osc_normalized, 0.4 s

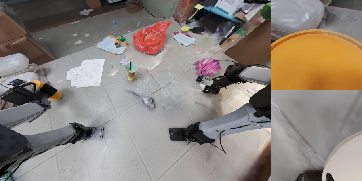R 303 -534 18, 10 -7 -99, 80 -59 12, 27. L 244 605 108, 58 69 -44, 77 -64 0, 82. Camera 48 5 553, 42 0 -91, 1 -100 0

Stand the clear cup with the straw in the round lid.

[0.192, 0.267, 0.219, 0.113, -0.212, 0.046, -0.51, 0.000, 0.000, 0.000, 0.000, 0.000, 0.000, -0.34]
